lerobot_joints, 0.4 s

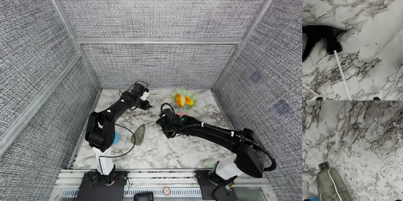R joints 49 94 66 -33 2 95, 270 -6 115, 35 34 -87, -64 -59 -49, 81. L joints -21 111 91 -41 10 2, 438 108 131, 37 -32 -87, -45 -88 13, 47. Camera -55 65 796, 64 0 -77, -1 -100 0
{"right_j1.pos": 48.6, "right_j2.pos": 93.9, "right_j3.pos": 66.1, "right_j4.pos": -33.3, "right_j5.pos": 1.8, "right_j6.pos": 95.2, "right_grip.pos": 86, "left_j1.pos": -20.7, "left_j2.pos": 111.1, "left_j3.pos": 90.9, "left_j4.pos": -41.4, "left_j5.pos": 10.3, "left_j6.pos": 1.8, "left_grip.pos": 50}

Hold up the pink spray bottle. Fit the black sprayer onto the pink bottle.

{"right_j1.pos": 35.7, "right_j2.pos": 93.3, "right_j3.pos": 67.0, "right_j4.pos": -41.5, "right_j5.pos": -7.0, "right_j6.pos": 89.8, "right_grip.pos": 85, "left_j1.pos": -22.7, "left_j2.pos": 118.4, "left_j3.pos": 100.8, "left_j4.pos": -49.2, "left_j5.pos": 3.5, "left_j6.pos": -4.2, "left_grip.pos": 50}
